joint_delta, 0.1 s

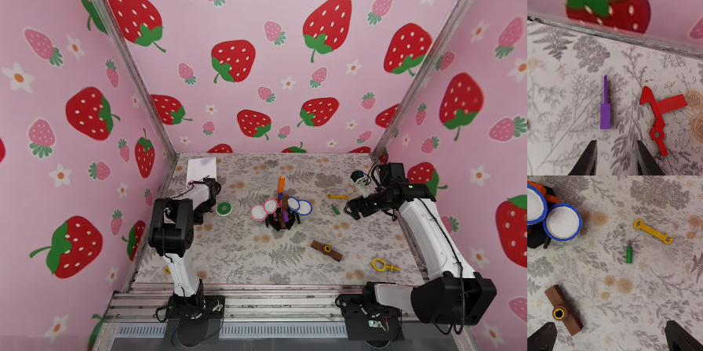R joints -2 74 72 -65 -13 -26, 289 -279 206, 40 21 -89, 44 -90 -2, 92. L joints -3 110 70 -59 -42 -109, 312 399 60, -6 68 -73, 98 18 9, 34. Camera -118 62 886, 63 0 -78, -1 -100 -1

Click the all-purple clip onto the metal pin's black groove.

R500500500500500500501 L500528492484494492501
